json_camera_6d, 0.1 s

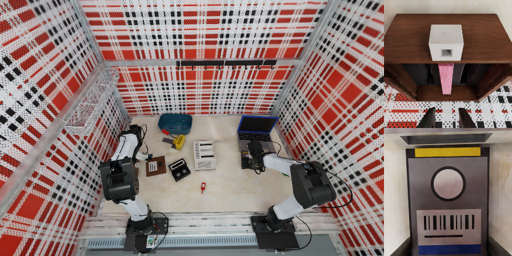R 348 227 963, 4 33 94, 100 5 -6, 70. L -360 184 863, -50 61 62, 14 76 -63, 24. Camera 896, 0 -65 -76
{"right": {"position": [0.348, 0.227, 0.963], "rotation": [0.070, -0.942, 0.328, 0.997, 0.053, -0.058], "gripper": 0.070}, "left": {"position": [-0.360, 0.184, 0.863], "rotation": [0.855, 0.232, 0.464, 0.137, 0.761, -0.634], "gripper": 0.024}}

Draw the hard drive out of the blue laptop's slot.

{"right": {"position": [0.348, 0.234, 0.955], "rotation": [0.067, -0.939, 0.338, 0.997, 0.051, -0.056], "gripper": 0.029}, "left": {"position": [-0.360, 0.184, 0.863], "rotation": [0.855, 0.231, 0.464, 0.137, 0.762, -0.632], "gripper": 0.023}}
